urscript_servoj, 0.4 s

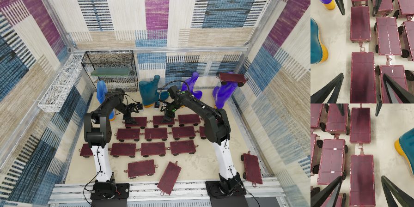R joints 27 130 114 -55 -31 -58, 416 8 96, -1 58 -81, 100 1 0, 87. L joints -4 121 99 -65 35 87, 410 183 97, -1 -58 -81, -100 2 -1, 87. Camera -114 57 879, 63 0 -78, -2 -100 -2
servoj([0.4776, 2.2773, 1.9913, -0.9588, -0.5430, -1.0146]) # right
rq_move(16) # right
servoj([-0.0674, 2.1120, 1.7355, -1.1430, 0.6179, 1.5165]) # left
rq_move(16) # left

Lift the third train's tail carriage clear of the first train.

servoj([0.4778, 2.2892, 1.9365, -0.8866, -0.5370, -1.0130]) # right
rq_move(19) # right
servoj([-0.0674, 2.1206, 1.6741, -1.0666, 0.6183, 1.5086]) # left
rq_move(18) # left
